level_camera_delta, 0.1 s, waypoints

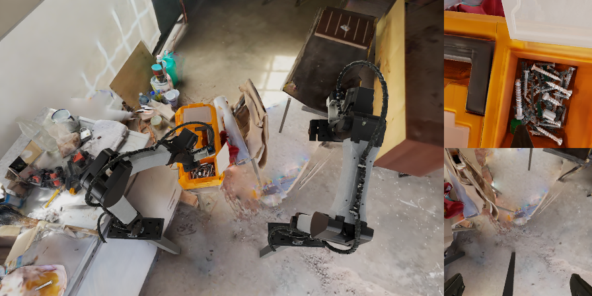R 325 676 416, 3 87 49, 100 -1 -4, 93. L -117 960 444, 34 91 24, 28 14 -95, 0. Camera 1000, -1 88 47, 100 1 0

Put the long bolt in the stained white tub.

R500500500500500500501 L495507503500492501517
